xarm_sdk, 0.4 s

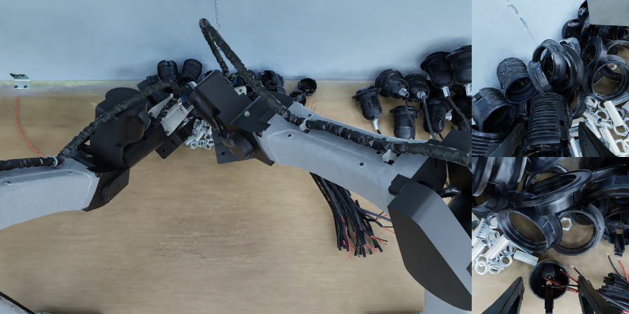R 334 -14 25, 34 6 -94, 19 -98 1, 57. L 391 97 50, 72 -43 -54, -67 -65 -37, 55. Camera 54 -5 687, 35 0 -93, 0 -100 0
right.set_servo_cartesian([333.8, -13.7, 24.6, 179.3, -20.3, 11.3])
right.set_gripper_position(516)
left.set_servo_cartesian([390.8, 97.4, 50.1, -145.8, -49.2, -72.9])
left.set_gripper_position(497)

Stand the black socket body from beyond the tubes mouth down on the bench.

right.set_servo_cartesian([334.7, -12.7, 24.5, 179.4, -20.6, 11.2])
right.set_gripper_position(509)
left.set_servo_cartesian([396.7, 94.8, 50.0, -145.9, -49.8, -72.4])
left.set_gripper_position(488)
